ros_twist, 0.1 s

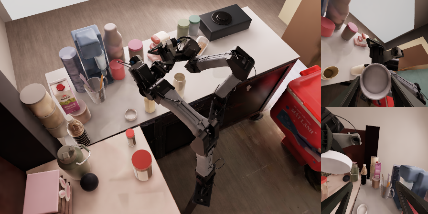R 365 -185 337, 75 61 26, 61 -79 9, 92. L 327 -101 377, 5 -93 -37, -54 -33 77, 61. Camera 125 590 1209, 14 -51 -85, -96 -26 0

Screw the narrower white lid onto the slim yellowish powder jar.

right_twist: {linear: {x: 0.000, y: 0.000, z: 0.000}, angular: {x: 0.00, y: 0.00, z: 0.00}}
right_gripper: {position: 0.092}
left_twist: {linear: {x: 0.141, y: -0.054, z: -0.037}, angular: {x: -0.34, y: 0.35, z: -0.04}}
left_gripper: {position: 0.057}
